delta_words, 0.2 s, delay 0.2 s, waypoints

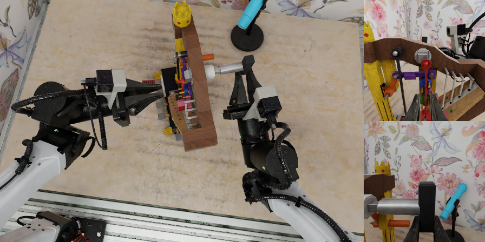R 123 469 224, -18 -29 94, 98 0 18, 18. L -54 478 187, 98 -6 20, 20 0 -98, 14. Camera 764, -1 97 25, 100 1 0

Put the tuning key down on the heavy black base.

R left 12 near 2 tipaway 1 ccw 1 close 18 L right 1 away 1 tipaway 0 close 1
